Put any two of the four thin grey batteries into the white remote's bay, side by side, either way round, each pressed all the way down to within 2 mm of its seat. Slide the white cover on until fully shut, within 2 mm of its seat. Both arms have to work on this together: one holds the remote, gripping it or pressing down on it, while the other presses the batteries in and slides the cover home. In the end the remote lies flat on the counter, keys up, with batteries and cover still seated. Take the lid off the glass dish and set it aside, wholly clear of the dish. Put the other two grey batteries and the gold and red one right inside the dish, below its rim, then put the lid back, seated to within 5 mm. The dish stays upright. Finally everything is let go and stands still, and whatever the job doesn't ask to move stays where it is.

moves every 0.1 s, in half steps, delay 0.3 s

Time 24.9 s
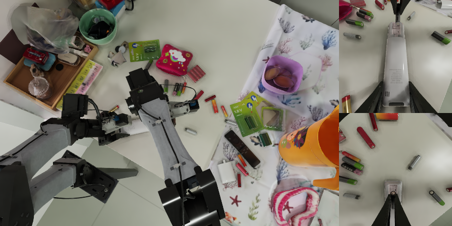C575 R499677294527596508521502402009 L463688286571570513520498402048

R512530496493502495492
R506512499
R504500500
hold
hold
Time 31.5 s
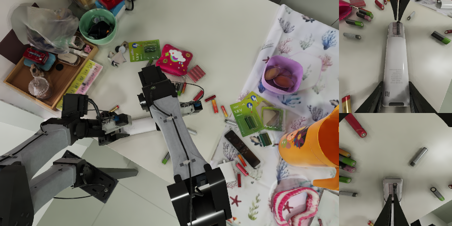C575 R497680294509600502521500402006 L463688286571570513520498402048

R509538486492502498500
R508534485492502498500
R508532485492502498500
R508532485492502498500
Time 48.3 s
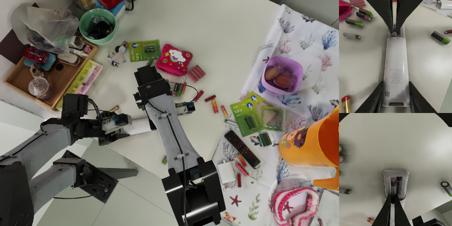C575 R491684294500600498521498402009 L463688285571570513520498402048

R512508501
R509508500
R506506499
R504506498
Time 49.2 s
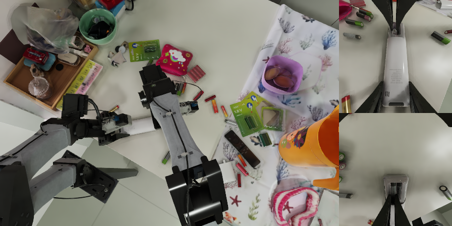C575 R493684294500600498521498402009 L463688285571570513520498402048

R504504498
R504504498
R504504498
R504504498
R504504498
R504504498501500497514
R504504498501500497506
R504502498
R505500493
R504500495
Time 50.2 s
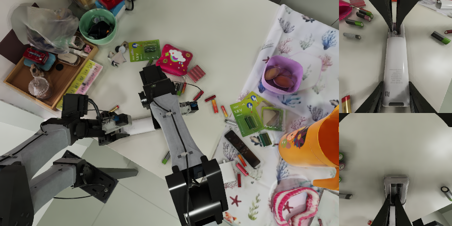C575 R493685295500600500521500402018 L463688285571570513520498402048

R504500495
R503500496
R503500496
R503500496
R500488496501500493500
R497478495501500488500
R496466497502500483500
R494456501506500481500
R483462516510500490500
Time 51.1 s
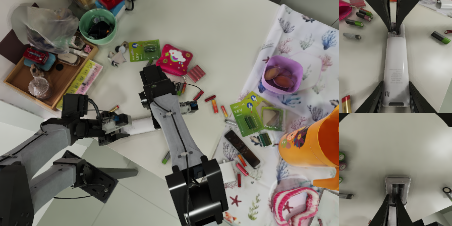C575 R493685295500600499521499402014 L463688285571570513520498402048

R480472518510502497500
R478476523510502501500
R478478523511500503500
R476480522510500506500
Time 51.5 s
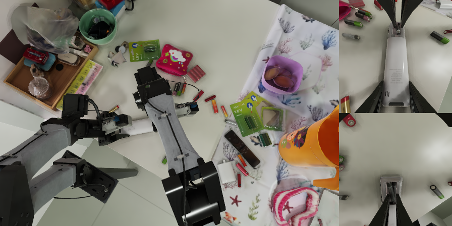C575 R495682292511599496521494402014 L463688285571570512519497402048

R473480521510500506500
R476482520508500507500
R483488511505500504500
R491498505
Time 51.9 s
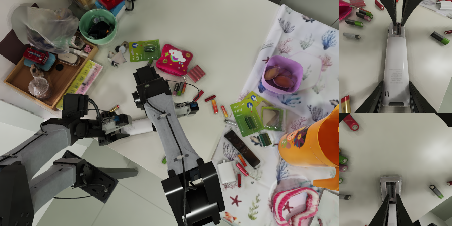C575 R495681293512599498520496402014 L463688285571570512520497402048

R496502500
R496502497
hold
hold
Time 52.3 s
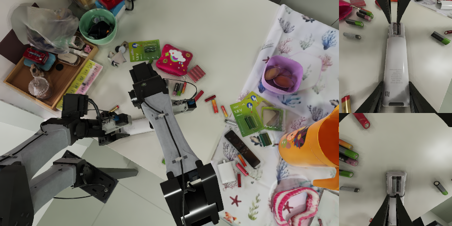C575 R493679295511599501520499402014 L463688286571570513520497402048

hold
hold
hold
hold
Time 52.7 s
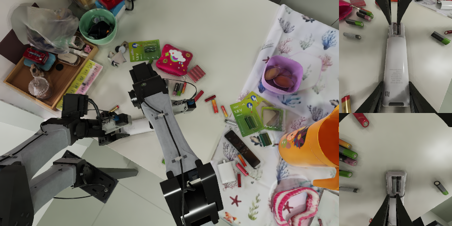C575 R493679295510599500520498402014 L463688286571570513520497402048

hold
R500504496500500500494
R500508491500500500494
R501518490
R502528487
R505530488
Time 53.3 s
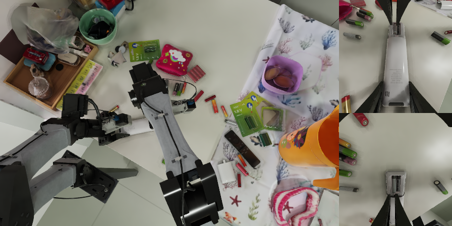C575 R492679294510600500520498402008 L463688286571570513520497402048

R505526488
R506526490
R504528491
R505524488
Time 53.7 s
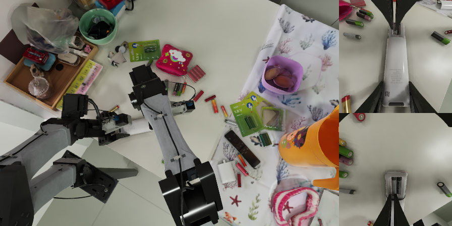C575 R492682294510600501520499402007 L463688286571570513520497402048

R507524487
R507522487
R507522487
R507522487
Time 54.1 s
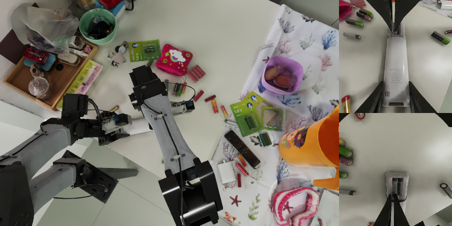C575 R492683295509600502520500402007 L463688286571570513520497402048

R507522487
R507518487
R506512490
R505508493
R505508493
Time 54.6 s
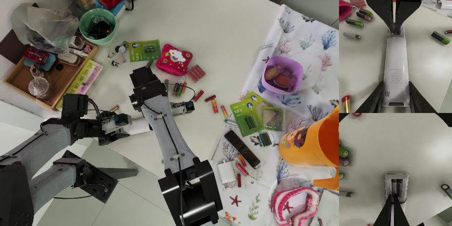C575 R492684294509600501520499402007 L463688286571570513520498402048

R505508493
R505508493
R505506493
R505506493
R505508493
R505506493
R505506493
R505506493
R504494495
R504480498
R501456502
R502434504
R506412506507494501500
R509394509515490503500
R534406491522468499507
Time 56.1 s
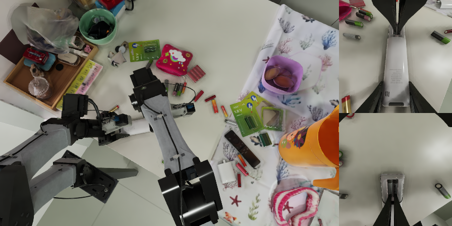C575 R493682291511599495520493402007 L463688285571570513519498402048

R555406484533448498507
R578422467535432493510
R591442458531426486507
R601456455529424482510
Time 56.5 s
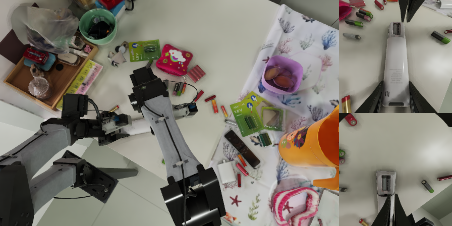C575 R495677288511599497528494404011 L463688285571570513519498402048

R602460454528422480508
R599458456530420479511
R596458455530418479507
R593462454529418478510
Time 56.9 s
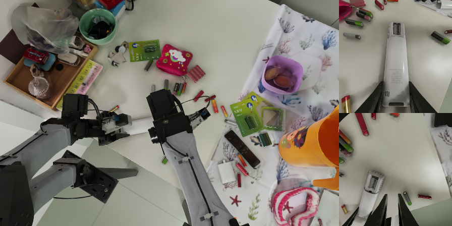C575 R508673277510598518562508422026 L463688285571570513520498402048

R588464452527416479507
R579468453525414480511
R574470451526412481508
R567470452529410482510
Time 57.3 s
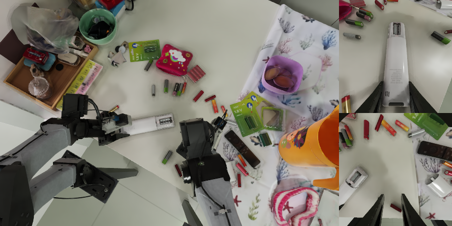C575 R524671268508594534586511450039 L463688285571570513520498402048

R564470454530406484507
R555474459532404483511
R548478463533400482508
R523514476529420487500
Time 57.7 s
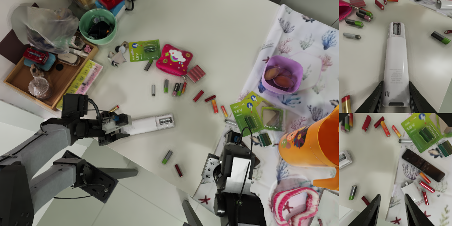C575 R539670257501590544598508482052 L463688285571570513520498402048

R503546494527442490500
R489536501518462495500
R489510501511478499500
R499482512514486497500
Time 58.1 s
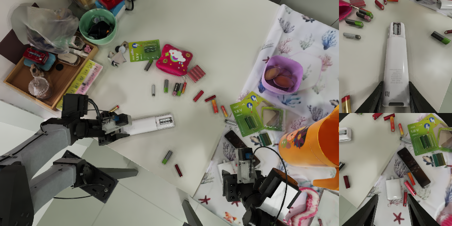C575 R547674251490586550599504513060 L463688285571570513520498402048

R503478514512492498500
R504480512511496499500
R504480512511496499500
R506480511510498497500
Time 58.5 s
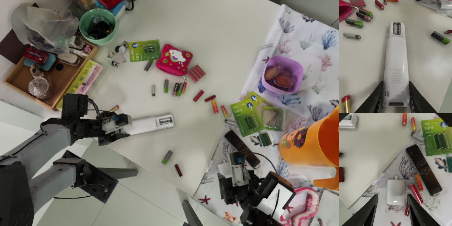C575 R545679250484585550597503524060 L463688285571570513520498402048

R505482509508498498500
R505486509505500497500
R504490507
R504490507
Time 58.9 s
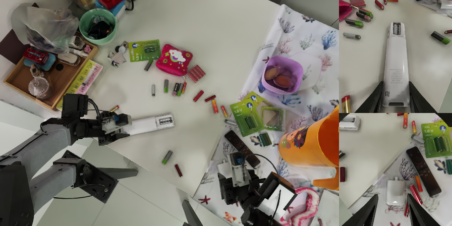C575 R545678250483583552596503526060 L463688285571570513520498402048

R503492505
R503492505
R503494505
R505494504
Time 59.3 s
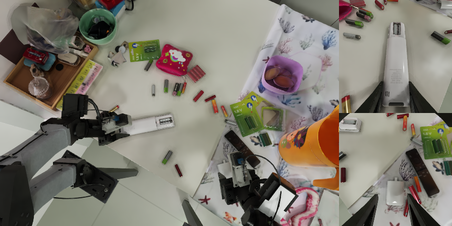C575 R545677251483583553596502526060 L463688285571570513520498402048

R504496503
R504498503
hold
hold
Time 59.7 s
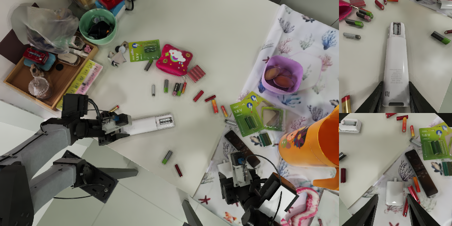C575 R546677251484583554596502526060 L463688285571570513520498402048

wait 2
R502528499500504500500
R500554500500508500500
R493564488493506504500
R480570468482504510500
R483554473488502507500
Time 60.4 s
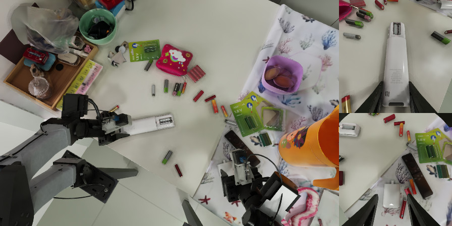C575 R549676256488579560597496525060 L463688285571570513520498402048

R483548477491500505500
R481550474489500506500
R481550474488498507500
R481542474489498506500
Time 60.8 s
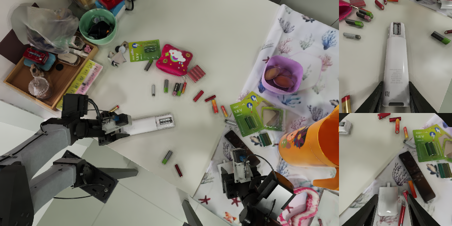C575 R549681255489580559597498522060 L463688285571570513520498402048

R481536474489498506500
R481532474491498505500
R482530476491498505500
R482530476491498505500
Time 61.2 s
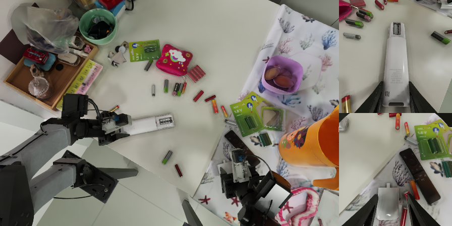C575 R548684254488581558597498522060 L463688285571570513520498402048

R482528476491498505500
R484524479491498505500
R485524481491500505500
R487522480491500505500
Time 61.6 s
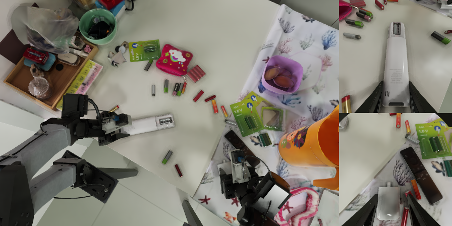C575 R548684254488581558597499522060 L463688285571570513520498402048

R488522482491500505500
R488520482491500505500
R488520482491500505500
R488520482491500505500
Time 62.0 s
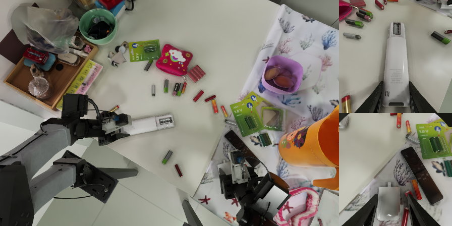C575 R548685254488580558597498523060 L463688285571570513520498402048

R492516486490500503500
hold
R502498504
R502498504
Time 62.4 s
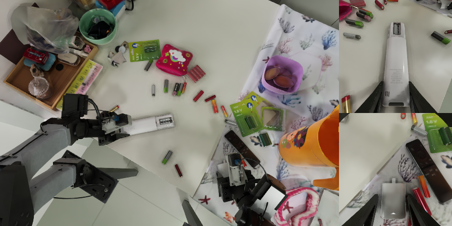C575 R546687251486582555597501523060 L463688285571570513520498402048

R502498504
R502498504
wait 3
R502498504
hold
R502498504499500498460
R502498504499500498460
R499498503500500500460
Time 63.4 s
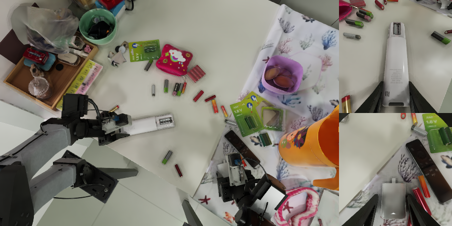C575 R546687251486582555597501523060 L463688285571570513520498402048

R502498504500500500460
R501498502500500500460
hold
hold
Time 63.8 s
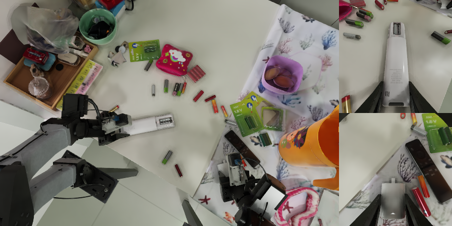C575 R546687251486582555597501523047 L463688286571570513520498402048

R501484506
R502468508
R501430511
R504392516505500497490
R493388549514480492490
R477396580524460489490
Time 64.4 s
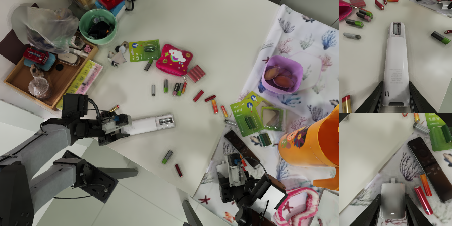C575 R545687249484584551597505523047 L463688286571570513520498402048

R447432588521440493490
R427456587517426498490
R418464592518420499490
R415464596519418501490
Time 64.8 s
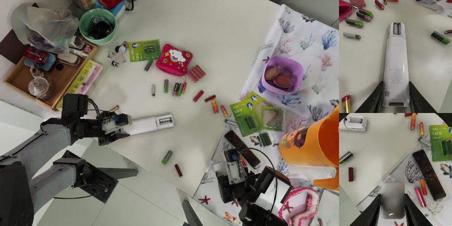C575 R540676252478586547594506534047 L463688286571570513520498402048

R412462598522416504490
R410462599523416506490
R410462599524414507490
R408464600524414507490
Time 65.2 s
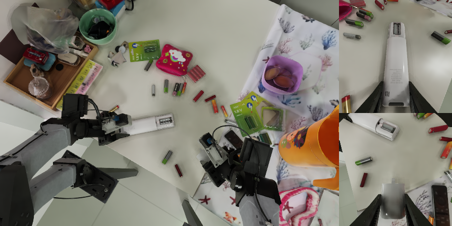C575 R525677264458586529569509572047 L463688286571570513520498402048

R408466600525414509490
R407468598526414511490
R409470597525414514490
R409472597525414514490
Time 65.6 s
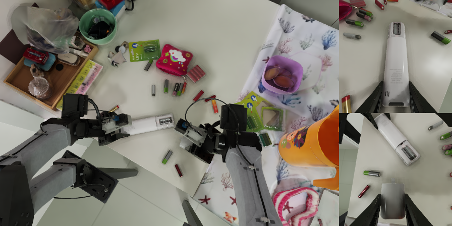C575 R513677274448585510537512592047 L463688286571570513520498402048

R430508581528436514490
R451542565528456514490
R476532540520476512490
R487504534517486511490
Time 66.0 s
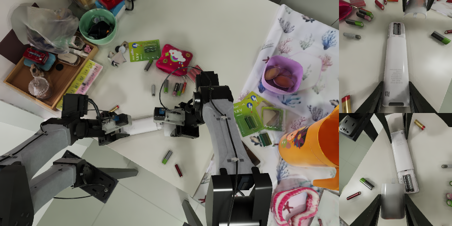C575 R499677285446583486495513599047 L463688286571570513520498402048

R491492530515492508490
R490490528515496506490
R492490527513498507490
R491490525512498505490
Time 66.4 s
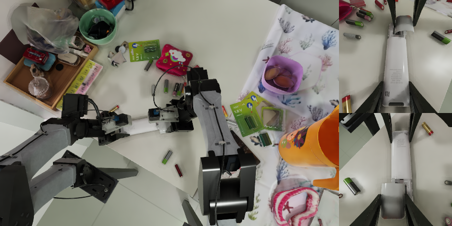C575 R496683288445582482481509598047 L463688286571570513520498402048

R493488520507498505490
R494488515507498505490
R494490510505500504490
R496492505
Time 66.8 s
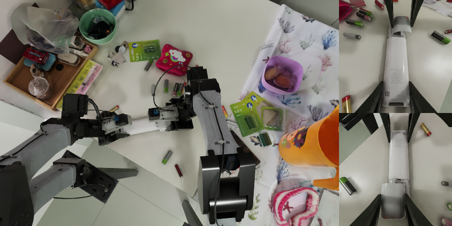C575 R495683290445582484480505598047 L463688286571570513520498402048

R497494504
R499494503
R499496503
R501496502
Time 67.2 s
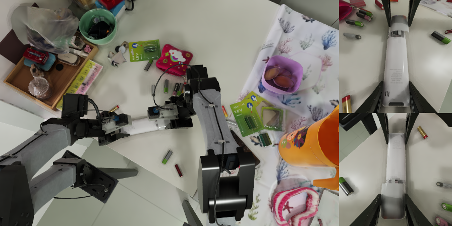C575 R495683291444581485480504598047 L463688286571570513520498402048

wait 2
R502502504
R505506504
R505512504
R507518505
R509522504
R509526504
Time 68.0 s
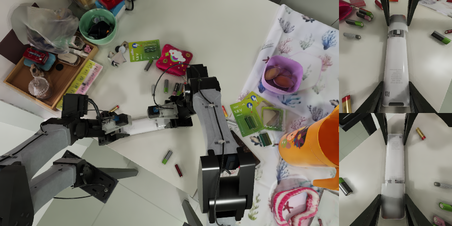C575 R494682292443581487480502598047 L463688286571570513520498402048

R510520501
R510514501
R510510501
R509510500
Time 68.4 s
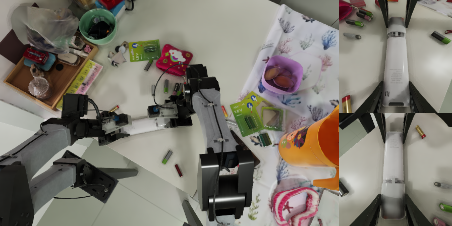C575 R494684293443581486480502598047 L463688286571570513520498402048

R509512500
R511512499
R508510498
R504506498
R504504500
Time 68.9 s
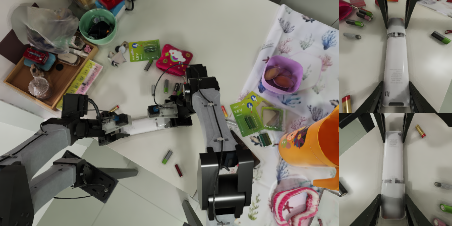C575 R494685293443581486479502598047 L463688286571570513520498402048

R504504500
R504504498
hold
hold
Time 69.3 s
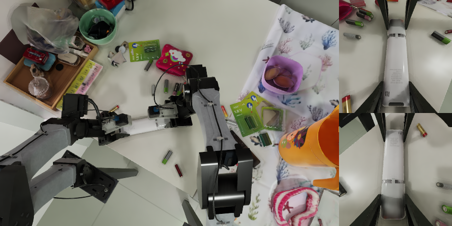C575 R495685293443581486479503598047 L463688286571570513520498402048

hold
R506500499
R512500501
R512500501
R509502500
R504504498
R501502497
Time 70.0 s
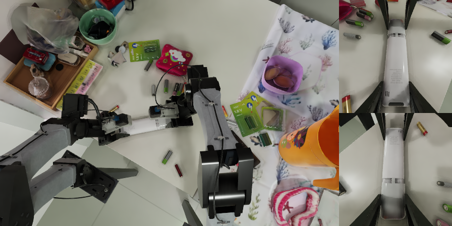C575 R496686293443581486479502598047 L463688286571570513520498402048

R501502497
R501502497
R501502497
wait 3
R498504496
R495504496
R489504492
R485504490
R482502487
R479502486
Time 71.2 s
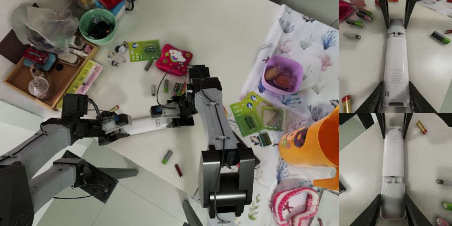C575 R496686293443581486479502598047 L463688286571570513520498402048

R475502486496498502490
R469502485497496504490
R465502485498494508490
R461504482498494508490
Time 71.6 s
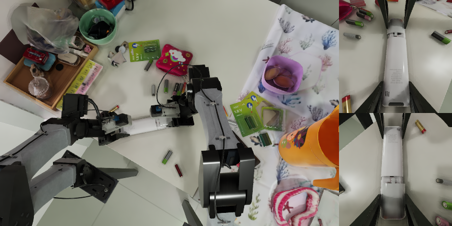C575 R496686293443581487481503598047 L463688286571570513520498402048

R459504483497492511490
R461506482495492512490
R461506482495494512490
R461506482495494512490
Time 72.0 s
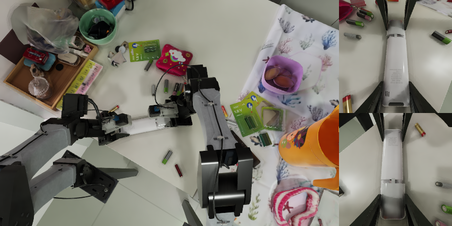C575 R494686293442581487480502598047 L463688286571570513520498402048

R463506481495494512490
R463506481495494512490
R463506481495494512490
R464506483495494512490
R464506483496494509490
R468506483496494509490
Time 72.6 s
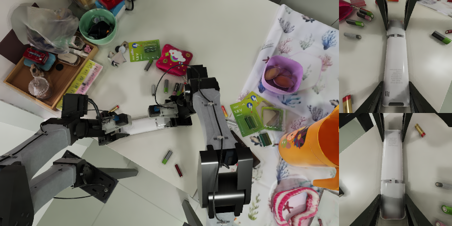C575 R494686293442580487480502598047 L463688286571570513520498402048

R468506483495494507490
R468506483495494507490
R468506483495494507490
R468506483495494507490
R468506483495494507490
R468506483495494507490
R468506483495494507490
R468506483495494507490
R468506483495494507490
R478504485497494504490
R488502486497496499490
R498500488498498496490
R506498490499498494490
R511498492499498494490
R517498493499498494490
R522498495501498493490
R525498496501498493490
R525498496501498493490
R525498496500500491490
